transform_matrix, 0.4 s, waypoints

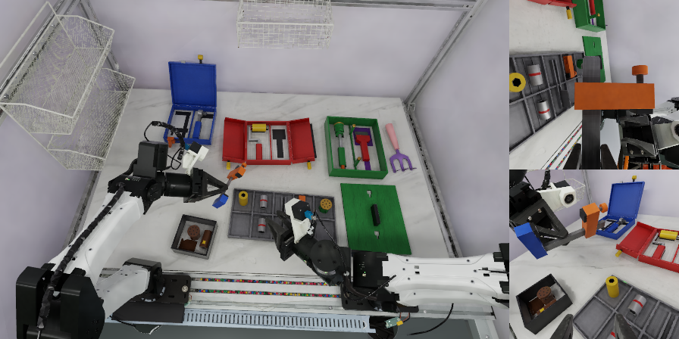R 146 -10 189, 71 66 -24, 64 -75 -18, 32. L 221 125 193, 17 -91 -38, -15 -41 90, 14. Camera -110 45 853, 51 0 -86, 3 -100 2
right matrix: 0.302 0.635 0.711 0.146 0.027 -0.751 0.660 -0.010 0.953 -0.180 -0.244 0.189; gripper: 0.032
left matrix: 0.974 -0.153 0.166 0.221 0.090 -0.409 -0.908 0.125 0.206 0.900 -0.384 0.193; gripper: 0.014

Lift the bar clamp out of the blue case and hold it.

right matrix: 0.546 0.325 0.772 0.161 0.007 -0.924 0.383 -0.011 0.837 -0.204 -0.507 0.127; gripper: 0.033
left matrix: 0.941 -0.150 0.302 0.319 0.109 -0.712 -0.693 0.194 0.319 0.686 -0.654 0.158; gripper: 0.000
